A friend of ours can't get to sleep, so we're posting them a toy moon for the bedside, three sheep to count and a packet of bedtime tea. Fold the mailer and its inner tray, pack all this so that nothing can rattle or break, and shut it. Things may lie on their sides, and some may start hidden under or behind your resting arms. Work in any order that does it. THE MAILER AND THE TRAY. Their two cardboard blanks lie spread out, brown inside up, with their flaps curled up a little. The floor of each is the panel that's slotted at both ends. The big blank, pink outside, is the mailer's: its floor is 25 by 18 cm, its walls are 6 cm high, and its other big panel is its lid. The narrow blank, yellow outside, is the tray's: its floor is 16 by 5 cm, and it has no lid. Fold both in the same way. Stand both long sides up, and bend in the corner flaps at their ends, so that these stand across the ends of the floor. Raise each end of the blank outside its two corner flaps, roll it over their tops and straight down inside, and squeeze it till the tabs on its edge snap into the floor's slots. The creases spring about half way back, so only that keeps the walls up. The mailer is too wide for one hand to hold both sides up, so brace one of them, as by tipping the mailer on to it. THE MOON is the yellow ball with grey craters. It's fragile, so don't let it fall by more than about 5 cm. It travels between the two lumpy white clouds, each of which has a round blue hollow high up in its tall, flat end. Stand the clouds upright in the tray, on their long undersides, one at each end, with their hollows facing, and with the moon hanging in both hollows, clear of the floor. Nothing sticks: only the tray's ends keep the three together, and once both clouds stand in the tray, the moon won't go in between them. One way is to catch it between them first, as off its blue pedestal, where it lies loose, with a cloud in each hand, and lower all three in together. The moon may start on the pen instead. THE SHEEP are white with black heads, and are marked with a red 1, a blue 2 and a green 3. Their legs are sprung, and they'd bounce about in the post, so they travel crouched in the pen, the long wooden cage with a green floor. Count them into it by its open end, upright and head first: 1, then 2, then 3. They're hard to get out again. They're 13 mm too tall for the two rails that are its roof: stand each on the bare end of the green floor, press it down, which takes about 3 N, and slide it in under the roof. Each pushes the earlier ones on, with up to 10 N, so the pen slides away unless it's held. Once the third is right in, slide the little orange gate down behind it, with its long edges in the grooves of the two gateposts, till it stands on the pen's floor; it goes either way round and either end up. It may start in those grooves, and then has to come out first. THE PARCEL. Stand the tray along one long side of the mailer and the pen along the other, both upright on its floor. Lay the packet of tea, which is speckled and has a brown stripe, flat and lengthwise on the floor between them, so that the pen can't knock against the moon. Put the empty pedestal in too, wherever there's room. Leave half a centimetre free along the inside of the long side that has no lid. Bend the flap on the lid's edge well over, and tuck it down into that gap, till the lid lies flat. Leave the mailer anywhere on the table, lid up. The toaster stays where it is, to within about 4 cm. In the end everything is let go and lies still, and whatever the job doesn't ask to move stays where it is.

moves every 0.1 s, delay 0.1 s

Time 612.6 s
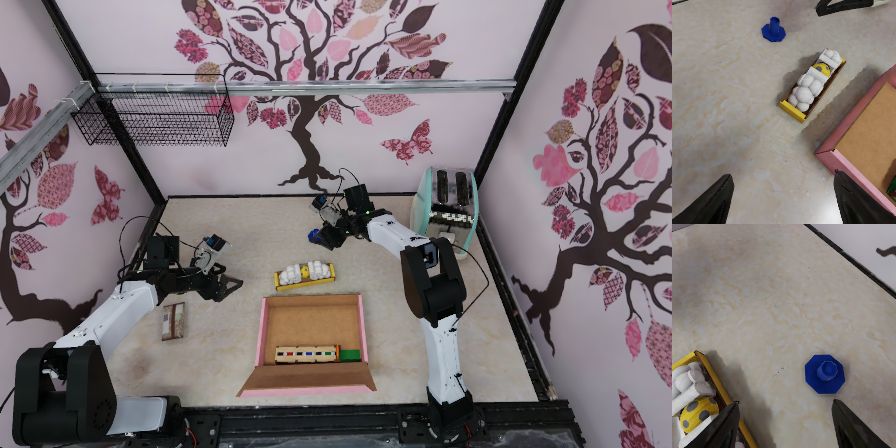C549 R486691413435564540555504584067 L429687367552569551580483442074

R510481542504534499500 L450502476485470510500
R511498535503528499500 L450501476485470510500
R513512531502521498500 L450498476486470510500
R514527526501515498500 L450494477487470510500
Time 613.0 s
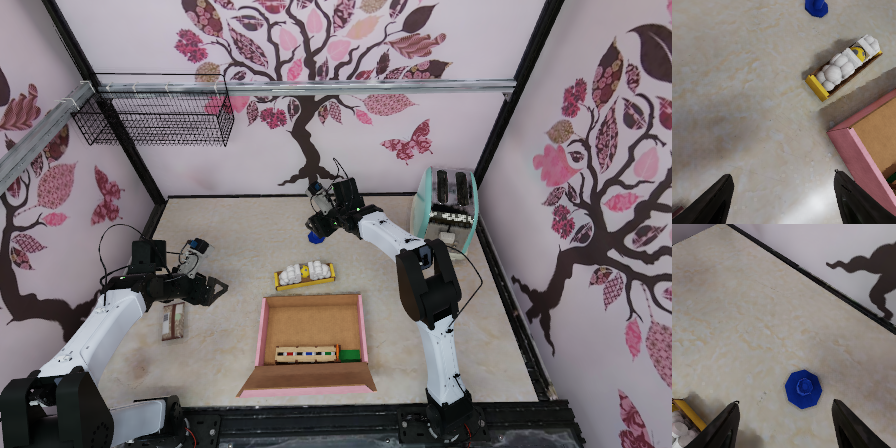C549 R484688419443563553569502572067 L420688361537578551591481462074

R513533523501511498500 L450491477488470511500
R512522519502509498500 L450491476488470511500
R512512515503507498500 L450491475488470511500
R513506512503506498500 L449492473488470511500
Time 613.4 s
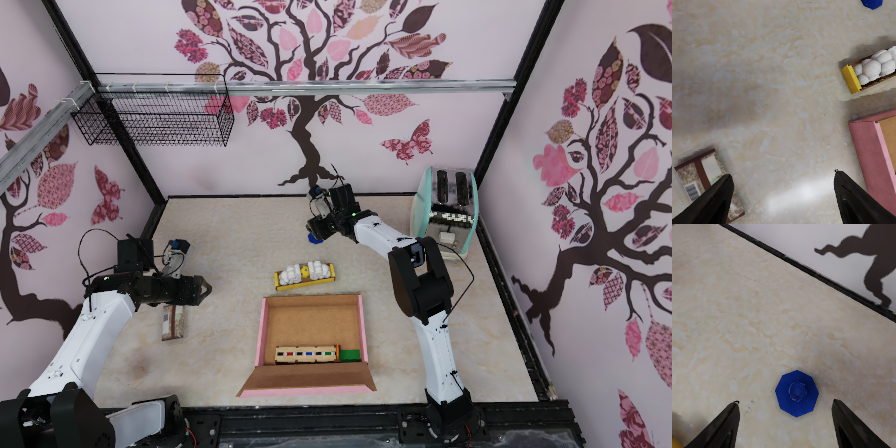C549 R484695422446564555573503569067 L410685357520585549598484486074

R512505511503506498500 L449491472488470511500
R513506509502505498500 L451493472488470511500
R513507509501505498500 L453494472488470512500
R513508508501505498500 L463496476491477510500
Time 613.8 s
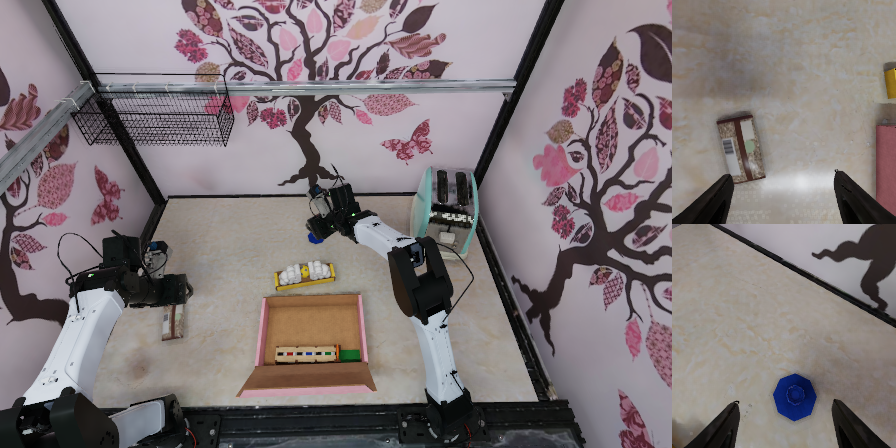C549 R484694422446563556573502568067 L399683352504590543599490512074

R513508508501505498500 L468504480492482509500
R513508508501505498500 L472511483494486507500
R513508508501505498500 L475511485495489507500
R513508508501505498500 L479514487496491506500
